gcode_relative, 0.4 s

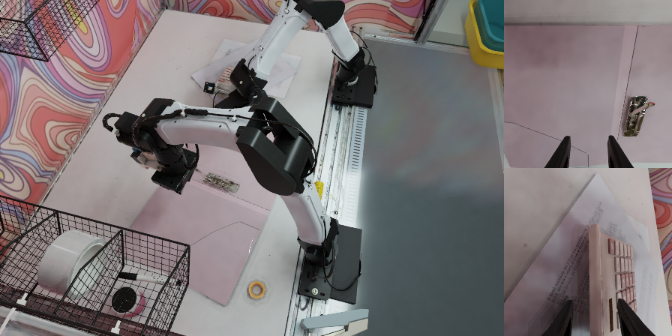R 340 -144 34, 49 -64 -59, -8 -71 70, 43. L 361 238 96, -2 0 -100, -18 -98 0, 35. Camera 101 560 810, 13 -49 -86, -97 -25 0

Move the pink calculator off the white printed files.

T1 G91 G1 X0.4 Y0.1 Z0.3 A0.1 B0.1 C0.3 S37.7
T2 G91 G1 X0.0 Y0.0 Z0.0 A0.0 B0.0 C0.0 S36.0
